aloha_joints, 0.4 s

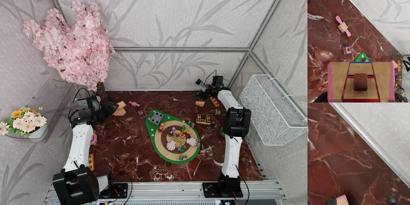R joints -4 136 119 -32 -22 -48, 616 -288 112, 64 32 -69, 67 -68 30, 55. L joints 13 72 63 -33 35 -35, 362 291 235, 72 -42 -55, 20 -64 74, 68. Camera -128 68 882, 64 -1 -77, -1 -100 0
[0.226, 1.261, 1.097, -0.573, 0.611, -0.610, 0.73, -0.077, 2.367, 2.081, -0.559, -0.384, -0.831, 0.59]

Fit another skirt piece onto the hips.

[0.227, 1.264, 1.101, -0.564, 0.610, -0.611, 0.31, -0.272, 2.533, 2.242, -0.941, -0.723, -1.233, 0.60]
